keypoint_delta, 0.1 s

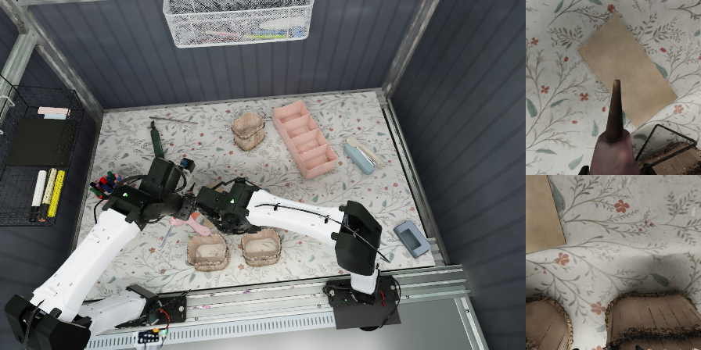R -74 814 271, -3 98 19, 100 2 7, 32. L -228 759 320, 12 90 41, 94 3 -35, 30. Camera 936, -2 88 47, 100 2 0

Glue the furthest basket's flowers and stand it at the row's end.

R512486570465489499471501515 L500500500472499511528501489
